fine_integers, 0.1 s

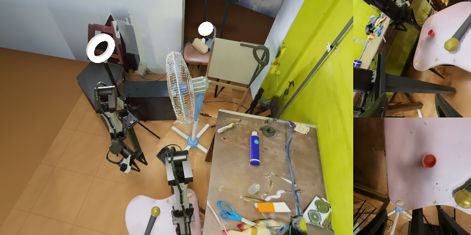R -158 -459 -78, 4 -8 -100, -80 60 -8, 69. L -142 -124 19, 10 -90 -42, -67 25 -70, 66. Camera -278 -524 1127, 38 37 -85, 70 -71 0
-15757,-45867,-7753,14014,-28042,1446,6928,-14243,-12361,1855,9531,-22199,14793,6597

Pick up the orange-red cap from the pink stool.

-18381,-46328,-11415,11557,-28017,1003,6986,-16311,-13312,1555,9846,-20509,16427,6596
